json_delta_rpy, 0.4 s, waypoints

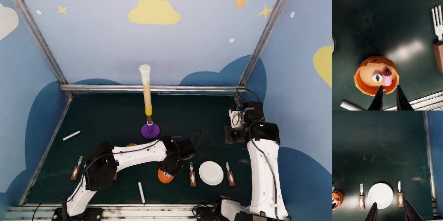R 256 -337 261, 48 0 -88, -1 -100 -1, 38. L 181 -96 61, 1 -6 -100, -45 -89 5, 22. Camera -125 -53 885, 64 -2 -77, -1 -100 2

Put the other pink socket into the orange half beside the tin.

{"right": {"position": {"x": 0.4, "y": 0.2, "z": 0.1}, "rotation": {"roll": -0.2, "pitch": -0.2, "yaw": 0.2}, "grip": 0.39}, "left": {"position": {"x": 2.2, "y": 4.4, "z": -12.9}, "rotation": {"roll": 1.9, "pitch": 0.7, "yaw": -0.6}}}
